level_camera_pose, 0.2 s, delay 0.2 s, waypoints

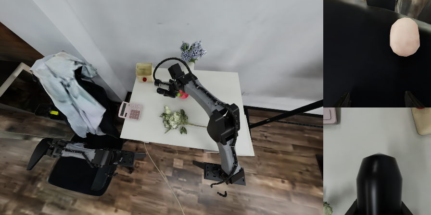R -16 637 378, -49 84 23, 24 -12 96, 43. L -836 1029 38, -73 68 -5, -9 -1 100, 68. Camera 741, -6 92 39, 100 7 0
R496659344451584523524488596043 L291757259427568495491499600068

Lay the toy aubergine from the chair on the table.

R528649339451583525517481597000 L290756260426567496492497600067
